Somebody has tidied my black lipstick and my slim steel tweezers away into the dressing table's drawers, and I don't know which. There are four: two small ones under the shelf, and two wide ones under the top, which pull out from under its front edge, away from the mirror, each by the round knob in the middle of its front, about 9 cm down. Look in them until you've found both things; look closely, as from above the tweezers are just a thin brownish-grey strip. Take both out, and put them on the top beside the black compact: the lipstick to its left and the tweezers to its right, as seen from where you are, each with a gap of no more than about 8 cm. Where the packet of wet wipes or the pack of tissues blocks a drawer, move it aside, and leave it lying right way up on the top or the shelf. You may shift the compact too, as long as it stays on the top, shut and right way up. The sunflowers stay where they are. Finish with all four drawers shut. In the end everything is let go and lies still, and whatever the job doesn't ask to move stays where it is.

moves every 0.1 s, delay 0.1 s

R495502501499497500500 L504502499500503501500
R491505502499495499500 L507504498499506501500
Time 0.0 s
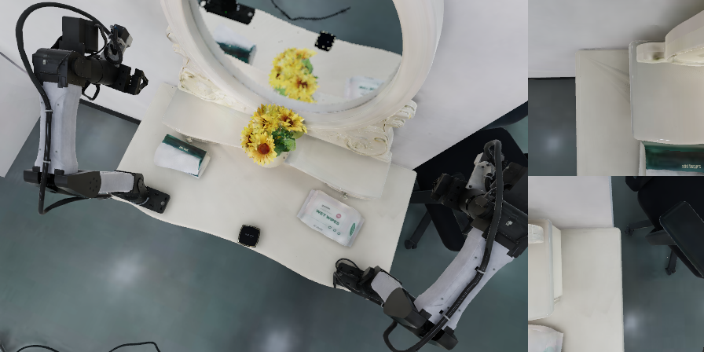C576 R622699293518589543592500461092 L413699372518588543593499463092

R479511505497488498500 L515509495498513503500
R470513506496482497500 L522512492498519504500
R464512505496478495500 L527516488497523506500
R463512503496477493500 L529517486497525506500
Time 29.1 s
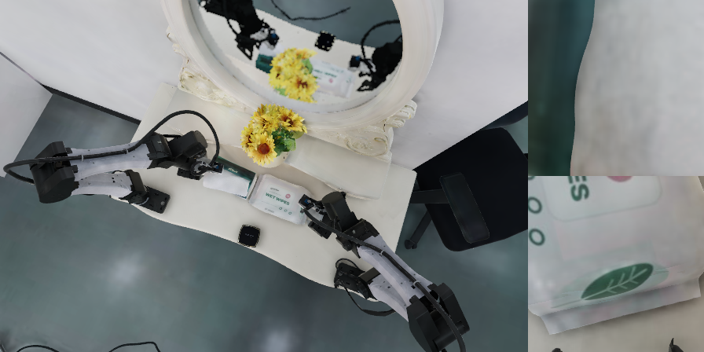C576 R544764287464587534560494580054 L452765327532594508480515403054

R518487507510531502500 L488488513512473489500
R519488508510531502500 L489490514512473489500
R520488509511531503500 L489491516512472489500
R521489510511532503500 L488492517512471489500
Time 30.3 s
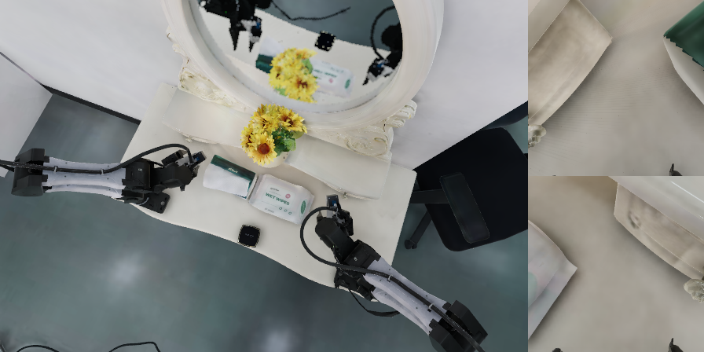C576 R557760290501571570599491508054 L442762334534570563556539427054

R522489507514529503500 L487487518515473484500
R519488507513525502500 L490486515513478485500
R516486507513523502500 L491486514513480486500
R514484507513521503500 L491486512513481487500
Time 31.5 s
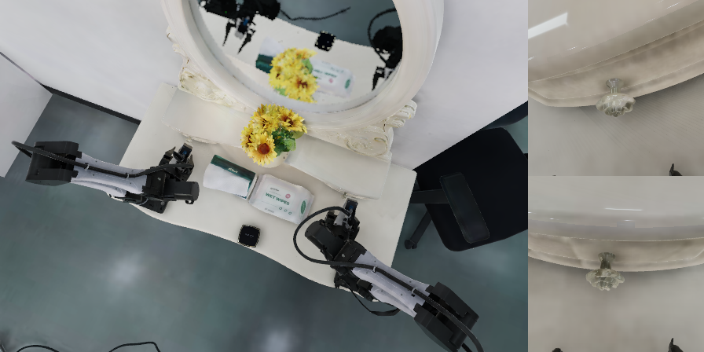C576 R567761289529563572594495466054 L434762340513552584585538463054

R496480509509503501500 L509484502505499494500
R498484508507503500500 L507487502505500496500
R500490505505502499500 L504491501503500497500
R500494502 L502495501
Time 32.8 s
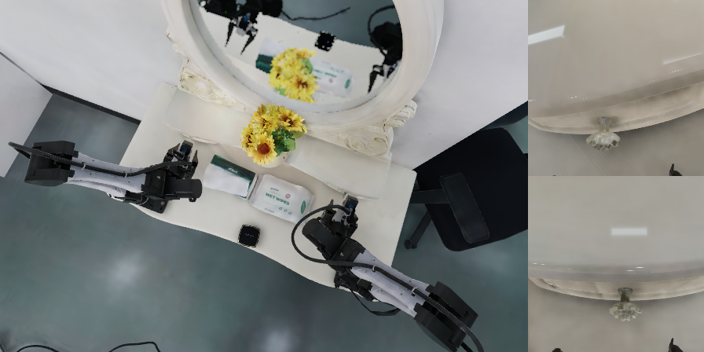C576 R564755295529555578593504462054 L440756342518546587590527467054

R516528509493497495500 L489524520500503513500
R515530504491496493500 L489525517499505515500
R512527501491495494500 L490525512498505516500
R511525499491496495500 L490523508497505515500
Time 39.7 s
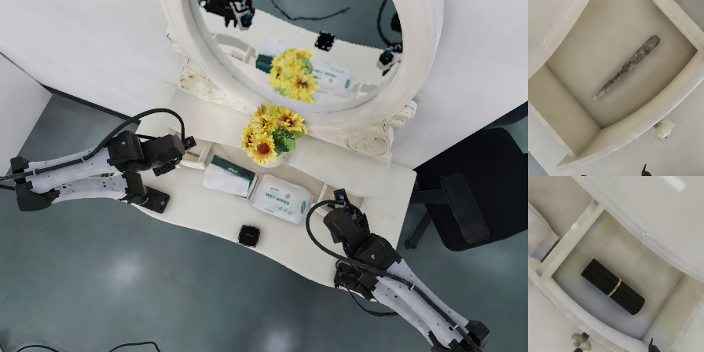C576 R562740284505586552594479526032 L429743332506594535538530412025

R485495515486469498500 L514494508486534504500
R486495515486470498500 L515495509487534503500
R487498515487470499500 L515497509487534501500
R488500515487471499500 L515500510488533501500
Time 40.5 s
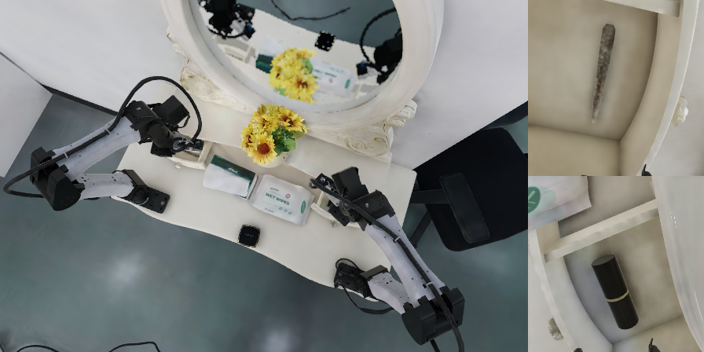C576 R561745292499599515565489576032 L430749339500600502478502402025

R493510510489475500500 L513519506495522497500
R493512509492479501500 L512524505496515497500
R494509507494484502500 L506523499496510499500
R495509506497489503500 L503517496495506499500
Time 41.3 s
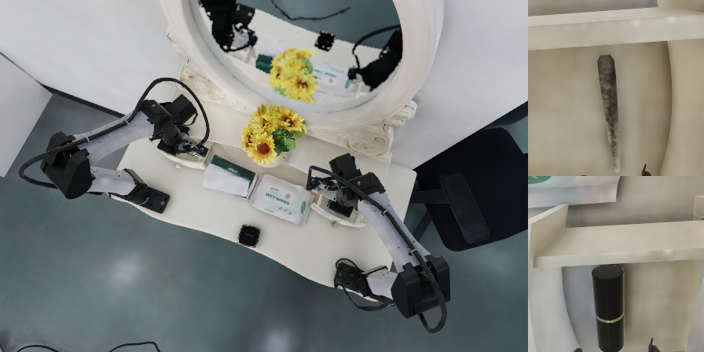C576 R562753294500600504543496590032 L434759342501600499459500409025

R498513498496498502500 L503505497497500498500
R497512498497498502500 L503503497497500498500
R497512498497499503500 L503502497497500498500
R497513497497499503500 L504502497497500498500
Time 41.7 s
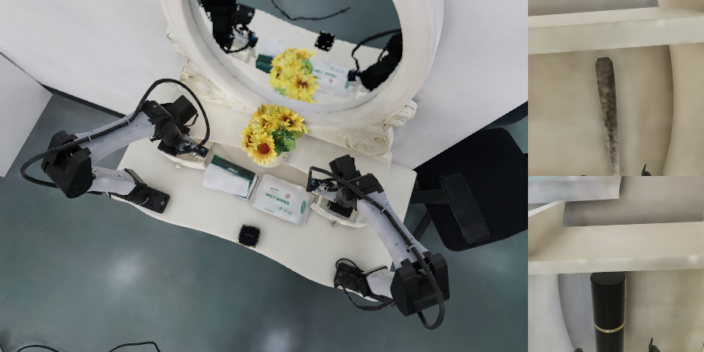C576 R563756294500600503542497591032 L433760342500600499459499409025

R497513497497499503500 L504502497497500498500
R496510498497499502500 L503502497497500498500
R496508498497499502500 L503501498
R496506499497499502500 L502500498
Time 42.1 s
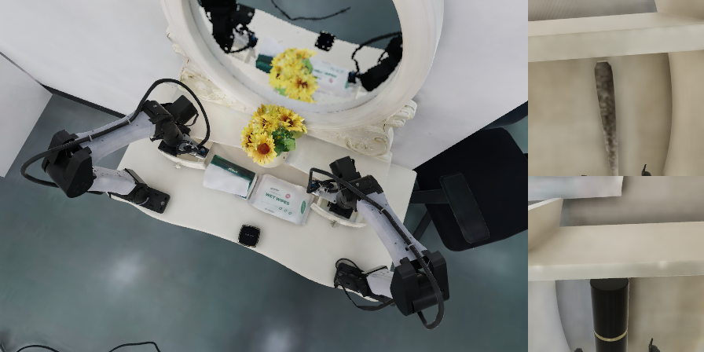C576 R563758294500600503542497591032 L434760341501600498459498409025

R496505499497499502500
R496505499497499502500
R496505499498499502500
R496503499
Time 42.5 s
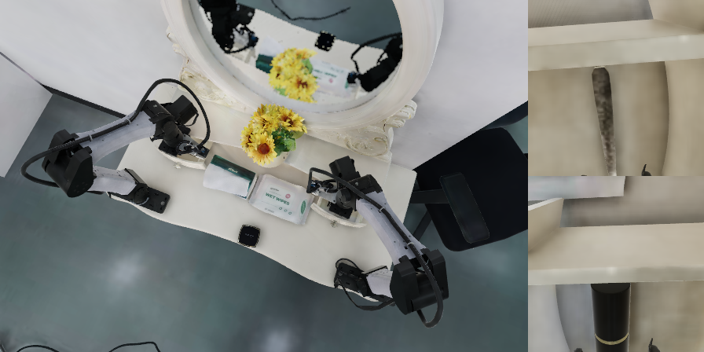C576 R563759294500600502541499591032 L434761341502600496459498409025

R497502499
R498501499
hold
hold
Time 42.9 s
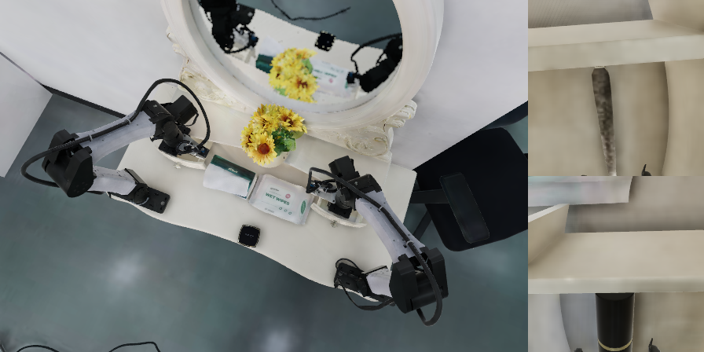C576 R562759294498600501541500591032 L434761341502600496459498409025

hold
hold
R500503500 L500503501
R501506500 L500505501
R502511499 L500512501
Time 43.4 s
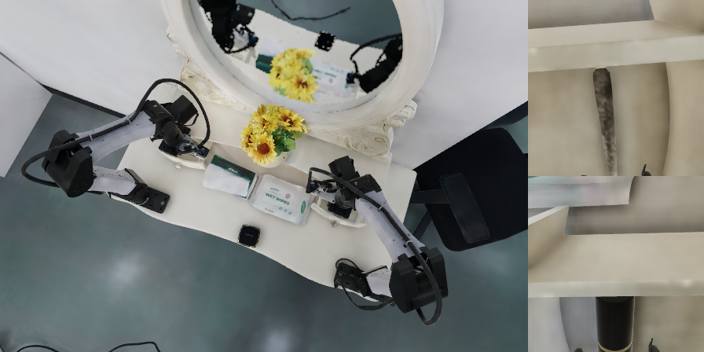C576 R562760294498600501541500591032 L435761341503600497459498409025

R503514498 L499517499
R504515497 L498519499
R505515497 L498518499
R504512498 L498516499
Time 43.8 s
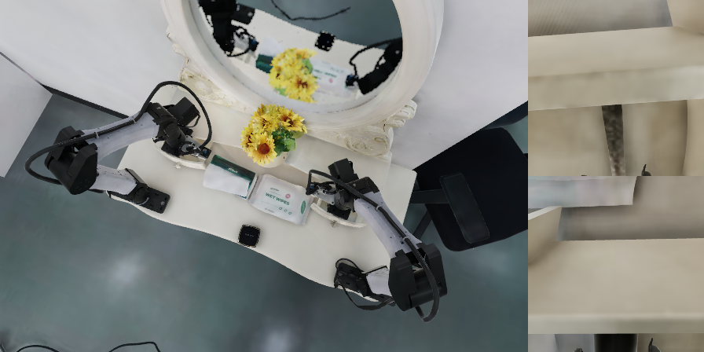C576 R562764293498600502541499591032 L435765342503600497459499409025

R504510498 L498514499
R503506499 L498510499
R502503500 L499507500
R501501500500500500468 L498506499500500501475
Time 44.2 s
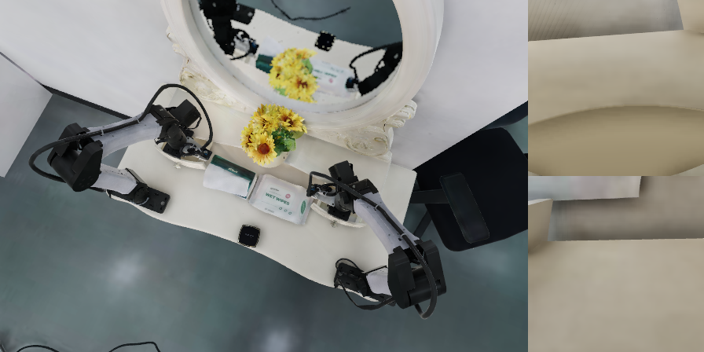C576 R563768293498600501541500591032 L435768342503600497459498409025

R501500501500500500468 L498506499500500501475
R501500500500501500476 L499505500501500501492
R501500500500501500475 L499505501501500501492
R501500500500501500475 L499505501501500501492
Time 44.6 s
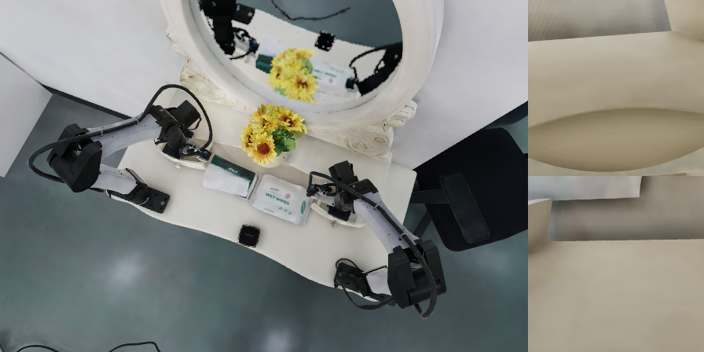C576 R563768293498600501541500591025 L435768341503600496459497409008

L499505501
L499505501
L499505501
L499505501
R501499500 L499505501
R501497500 L499505501
R500489500 L499503501
R499480500499500500490 L499500501
R498467502 L498490501502500500492
R495456511505499502490 L497480500
R494450514507499503490 L498468502504500499492
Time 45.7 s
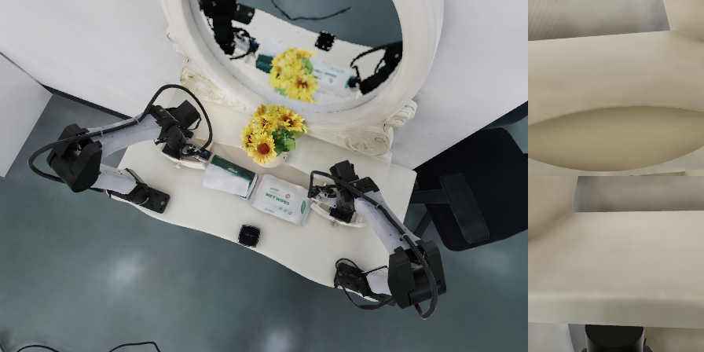C576 R564763289500600494541506591025 L434767340501600495459496409008

R495448515508499503490 L502459504505500498492
R496447514508499503490 L506455509507500496492
R497446513508499502490 L506455509507500496492
R497452512508499502490 L505454508506500497492
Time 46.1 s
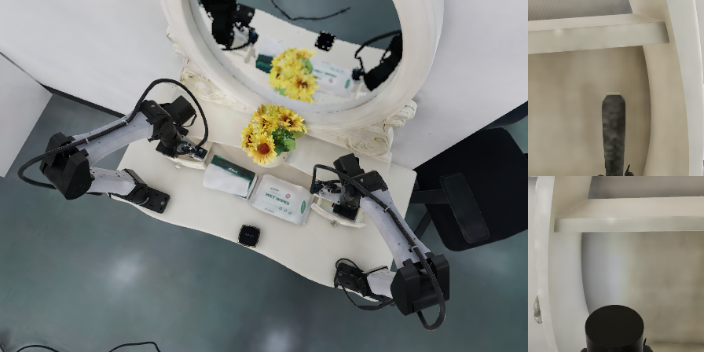C576 R564749290500600495541505591025 L433755339501600495459496409008

R497459512508499502490 L505452508505500498492
R497471509507499502490 L505462508505500497492
R497479508506498502490 L505473508506500497492
R498484507506498501490 L502481505505500498492
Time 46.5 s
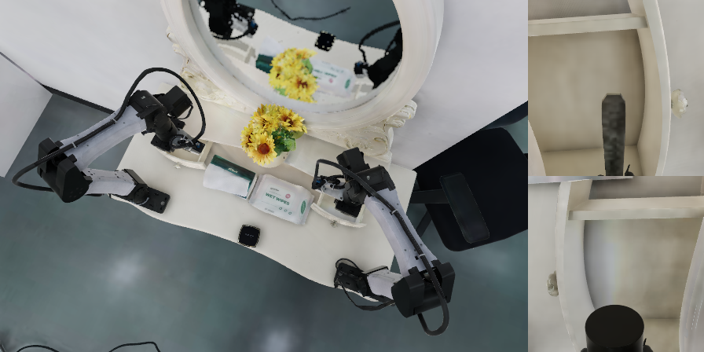C576 R564743292499600497542503591025 L434745340502600496459498409008

R498484506506498501490 L502482504504500499492
R498484507506499502490 L502482505504500498492
R498485507506499502490 L502485505504500498492
R498487505505499501490 L502488504504500498492
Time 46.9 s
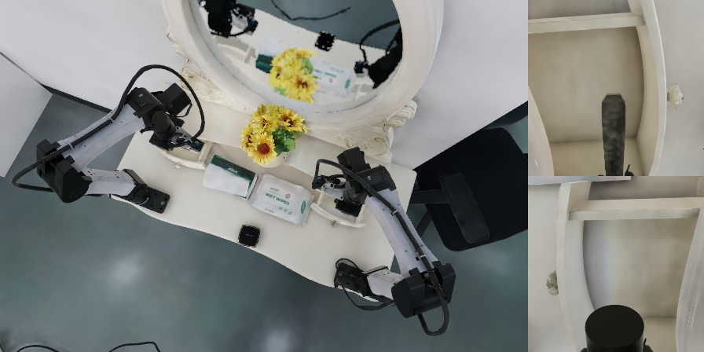C576 R564742292498600498541502591025 L434743340502600496459498409008

R499493502 L502490504504500498492
R499497501 L502490504504500498492
L502490504504500498492
L502490504504500498492
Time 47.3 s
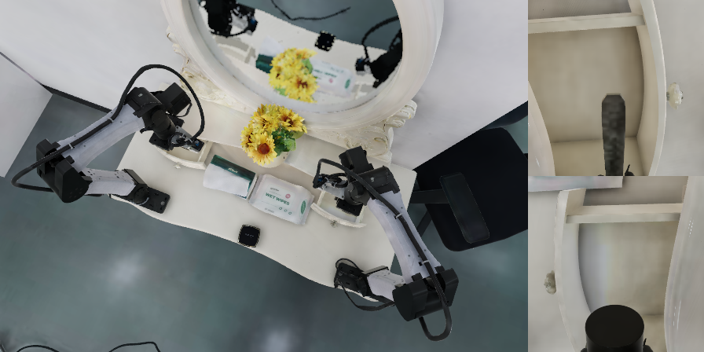C576 R564739293497600502541499591025 L434742340503600497459498409008

L501492503503500499492
L500495502
L500498501
hold
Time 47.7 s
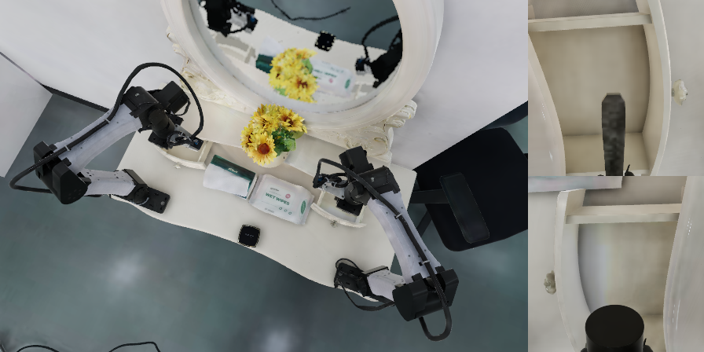C576 R564739293497600502541499591025 L434740341504600500459501409008

hold
hold
R493501498
R485501496
R472502493500501501490
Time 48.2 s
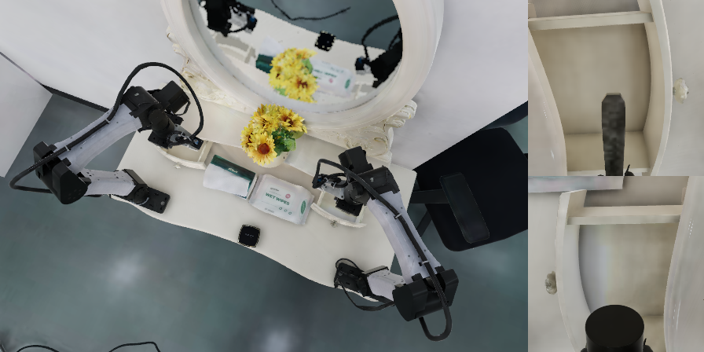C576 R562739293497600502539499592025 L434740341504600500459501409008

R464502491500503502490
R462503491500504502490
R460503493500506502490
R457504495500506502490
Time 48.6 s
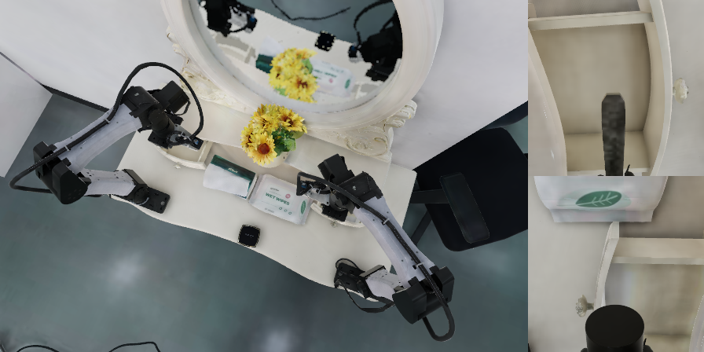C576 R552739289497600503537499593025 L434740341504600500459501409008

R455506495500507502490
R468506497499507501490
R469506497499507501490
R464506498499506501490
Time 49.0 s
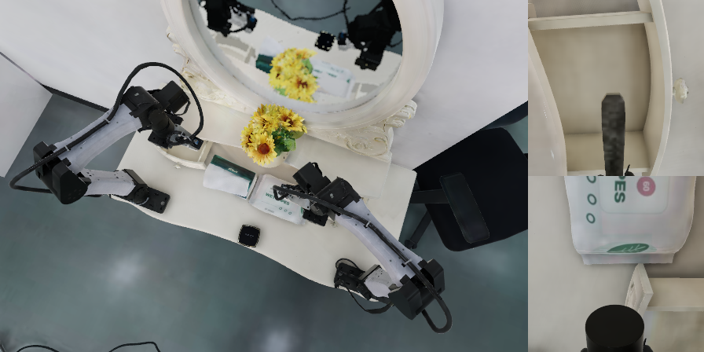C576 R539739287495600504539499592025 L434740341504600500459501409008

R456507497500505501490
R468507499500505501490
R469507499499506501490
R464506499500506501490
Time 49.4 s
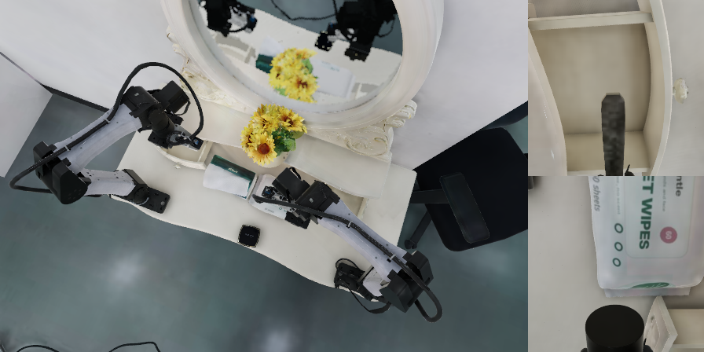C576 R526739286493600504541499591025 L434740341504600500459501409008

R456508498500505501490
R467509499499504500490
R469510500499505499490
R464510501500505500490
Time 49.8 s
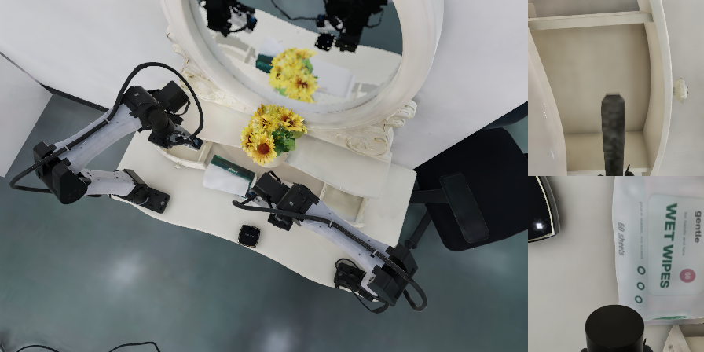C576 R515740285491600504542500591025 L434740341504600500459501409008

R458511499500504500490
R469511499500504499490
R469512500500505499490
R466513501500505499490
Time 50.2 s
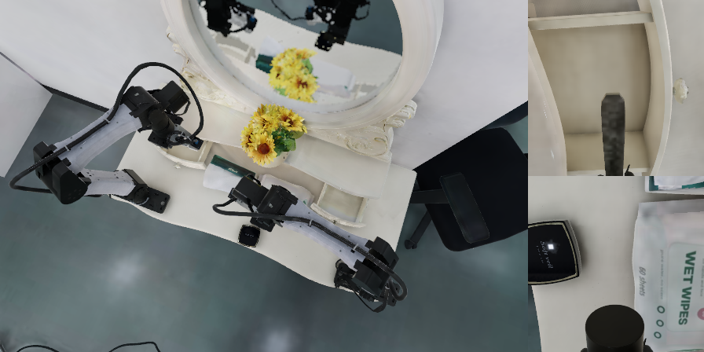C576 R502741284490599505544500590025 L434740341504600500459501409008

R459515500500504499490
R471516499499504498490
R472518500500504499490
R469518501500505499490
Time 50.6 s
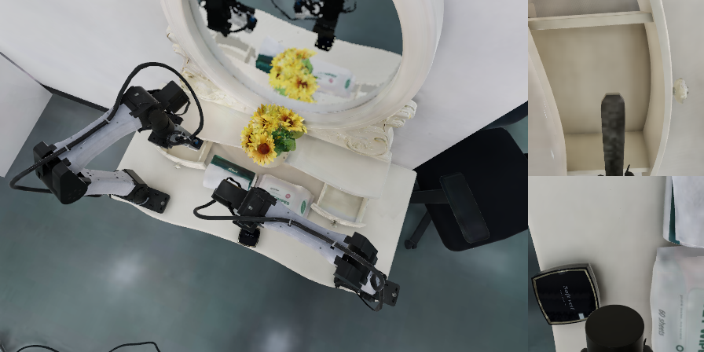C576 R491743284489599506545500589025 L434740341504600500459501409008

R461521501500504499490
R471521499500504498490
R475527500500504498490
R473529502500505498490
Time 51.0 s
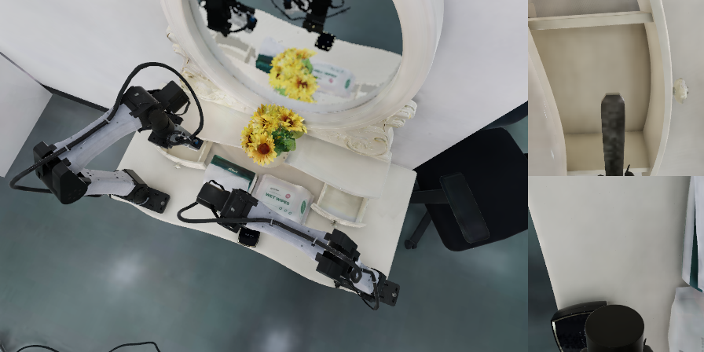C576 R480748284488599506547500588025 L434740341504600500459501409008

R468534503500505499490
R478531500500504498490
R484536499500504498490
R483538502501504500490
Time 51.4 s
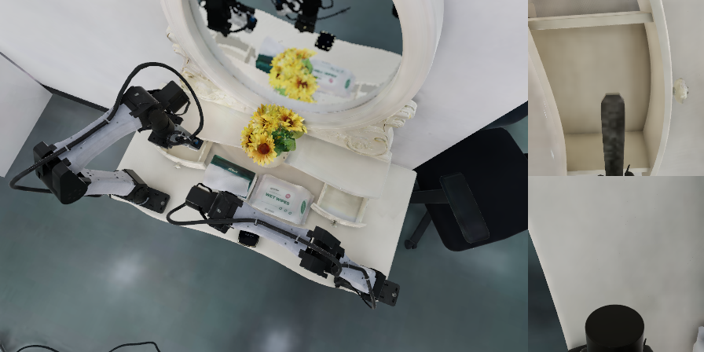C576 R471755284487599507549500587025 L434740341504600500459501409008

R486536502501504499490
R495539499499503496490
R499537499499503497490
R501534499500502497490
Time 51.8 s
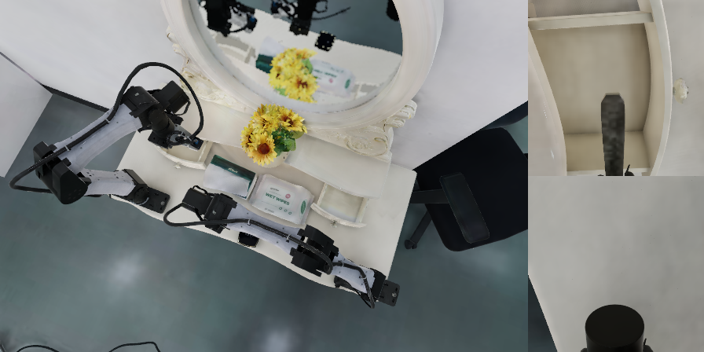C576 R466762286484598509551501586025 L434740341504600500459501409008

R507537496499502495490
R508534495498501494490
R509531495498501494490
R508527495498501495490
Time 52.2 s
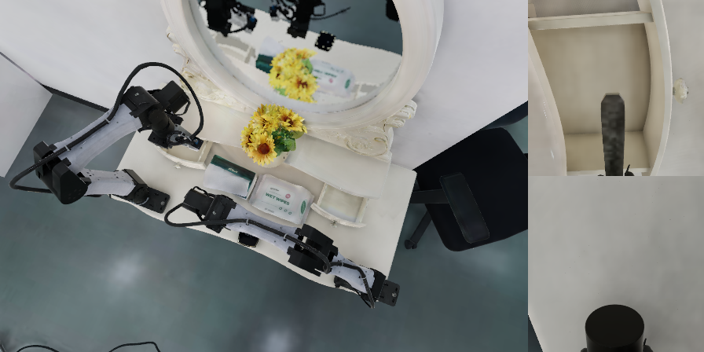C576 R466766286484598509551500586025 L434740341503600500459501409008

R508526495498501494490
R508523495498501494518
R507522496498501495518
R507521496498501495515
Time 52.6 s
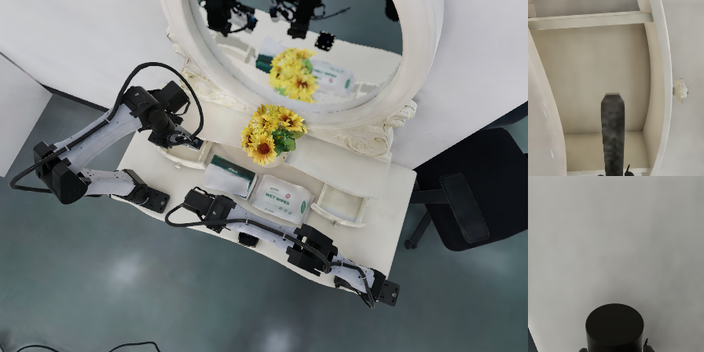C576 R466767286484598509551500586034 L434740341503600500459501409008

R507521496498501495500
R507520496499501495500
R506515496499501496500
R502507498
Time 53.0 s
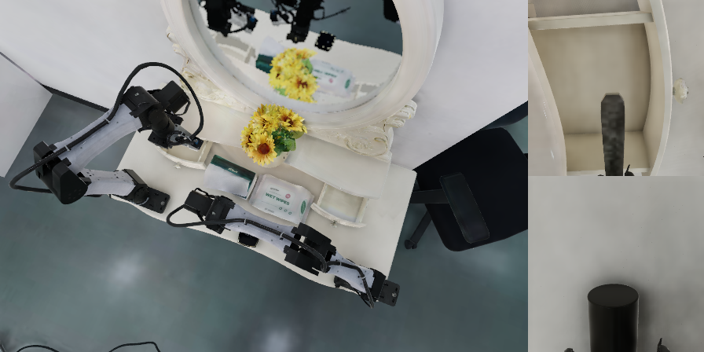C576 R468771285488599508552500586042 L434740341503600500459501409008

hold
R499495501
R499490501
R500475500
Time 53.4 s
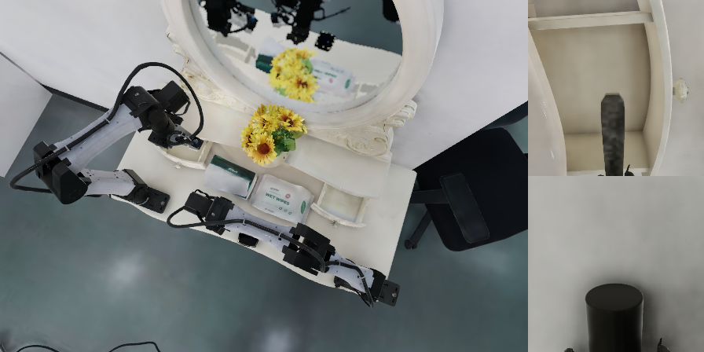C576 R468772284489599508552499585042 L434740341503600500459501409008

R499459501
R498442501502500505500
R499433500503500506500
R502436499503500507500
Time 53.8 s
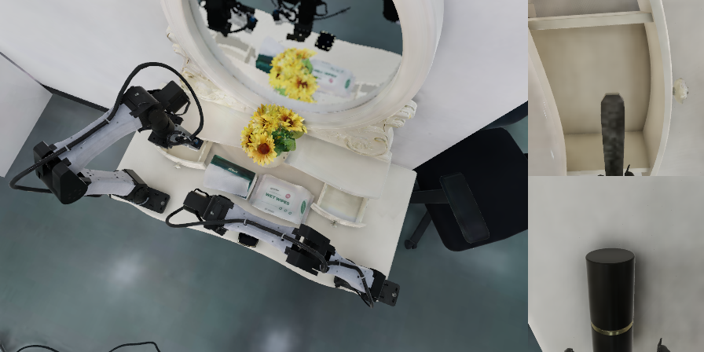C576 R473765282497600504552498585042 L434740341503600500459501409008

R498437501504500510500
R496447502504500510500
R495459502504500509500
R494468502503500508500
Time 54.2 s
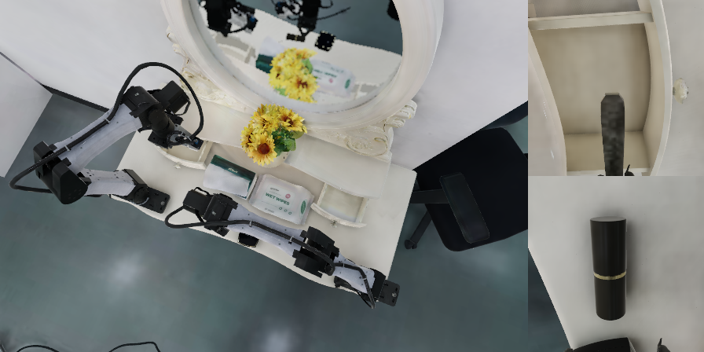C576 R474757282495600505552498585042 L434740341503600500459501409008

R495470502503500507500
R495470502503499507500
R495470502503500507500
R495473502503499506500
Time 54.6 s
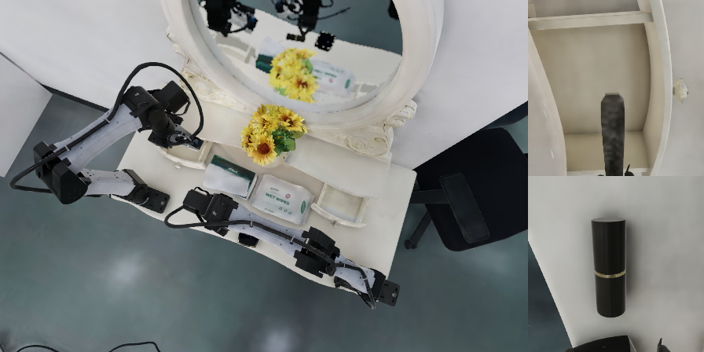C576 R473755282493600506552498585042 L434740341503600500459501409008

R496480501502500505500
R498491501
hold
R500504500
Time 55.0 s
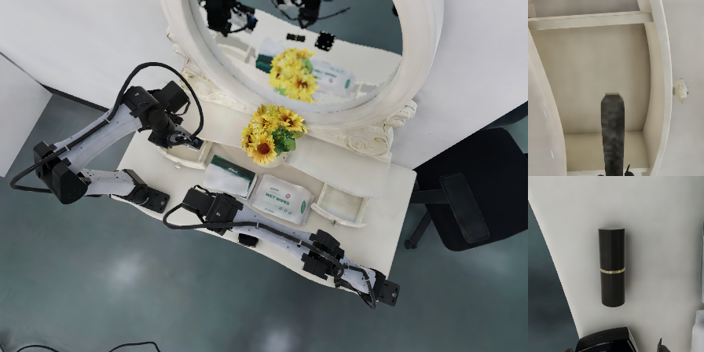C576 R472748283488599509552499585042 L434740341503600500459501409008

R500504500
R500504500
R500504500
R500504500
R500504500
R500504500
R500504500
R500504500
R505504499501502499500
R510505498502504500500
R526507495506510500512
R539502494510516502512
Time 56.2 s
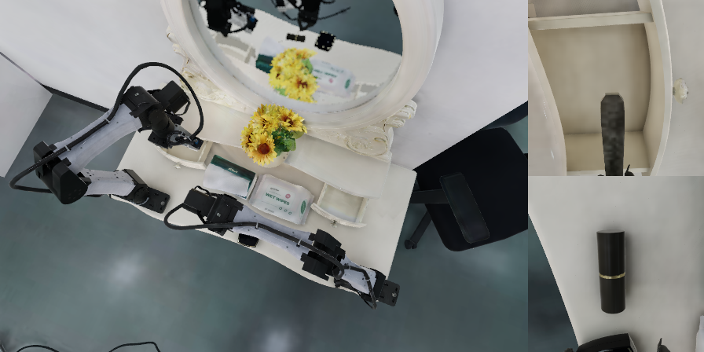C576 R474753283487599510555498583048 L434740341503600500459501409008

R547494493512519503506
R549493494513521503500
R542497496511518501500
R543503496511518500500
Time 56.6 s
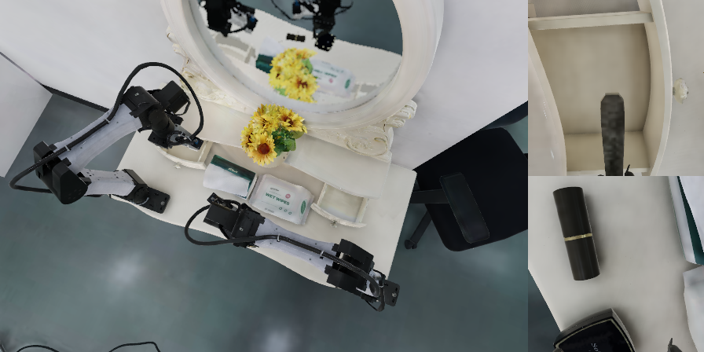C576 R487751280485596524569493572053 L434740341503600500459501409008

R545505495511518501500
R545504495510517501500
R544500496511518502500
R546501497512518502500
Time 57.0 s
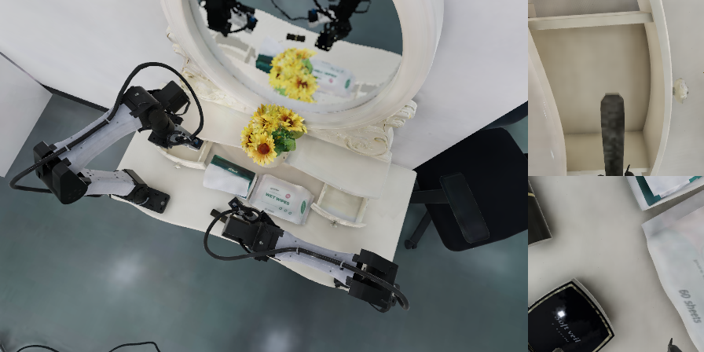C576 R497753278487593533578489561053 L434740341503600500459501409008

R546503496511518501500
R547504497512518502500
R548504497513519502500
R548504497512518502500
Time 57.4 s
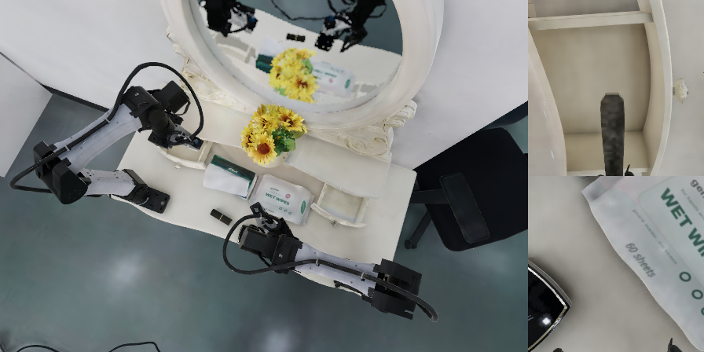C576 R510754275491589544587486547053 L434740341503600500459501409008

R547504498513519503500
R548504498513519503500
R545505498513518502500
R546504499513519503500
